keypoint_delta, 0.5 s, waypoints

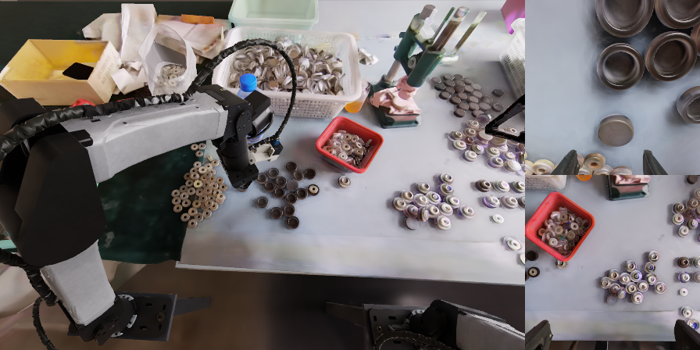R 364 242 198, 2 88 48, 100 0 -4, 93. L -67 507 262, -1 100 0, 46 0 -89, 48. Camera 550, -2 88 47, 100 2 0

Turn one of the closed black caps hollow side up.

L499517493497499504501499496
